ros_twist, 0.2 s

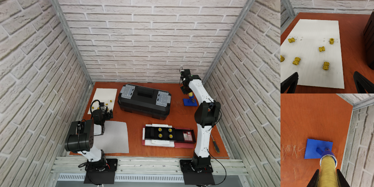R 509 -341 164, 33 -44 -84, 18 -84 51, 27. L 376 344 63, 89 4 -46, 6 -100 2, 93. Camera -118 60 895, 63 0 -78, 1 -100 1

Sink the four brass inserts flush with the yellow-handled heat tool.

right_twist: {linear: {x: -0.059, y: 0.131, z: 0.199}, angular: {x: -0.06, y: -0.23, z: 0.16}}
right_gripper: {position: 0.000}
left_twist: {linear: {x: 0.000, y: 0.000, z: 0.000}, angular: {x: 0.00, y: 0.00, z: 0.00}}
left_gripper: {position: 0.093}
